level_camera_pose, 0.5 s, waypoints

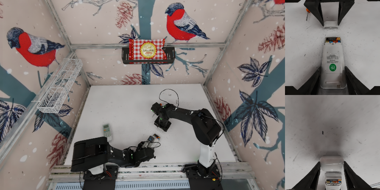R 139 854 395, 1 100 1, 80 0 -60, 54. L 46 859 264, 47 65 60, 79 0 -62, 54. Camera 875, 0 77 64, 100 0 0
R535714349501600501580500440054 L511715316547565560579500438054

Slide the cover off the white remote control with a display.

R535714348500600499581499441044 L512715316546564561579501439040
